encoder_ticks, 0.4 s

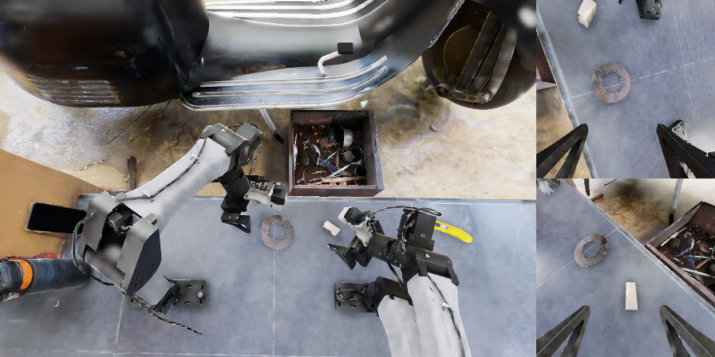R joints -15 48 18 -46 -43 -58, 161 -187 59, 35 62 -70, 78 -61 -15, 91. L joints -32 108 81 -78 32 75, 201 46 102, -47 -32 -82, -88 28 39, 91. Camera 87 1 775, 30 1 -95, 2 -100 -1
1875,2592,2256,1530,1556,1389,91,1686,3275,2967,1163,2410,2898,91

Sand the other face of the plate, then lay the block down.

1877,2569,2316,1534,1547,1397,92,1686,3275,2967,1163,2411,2898,92
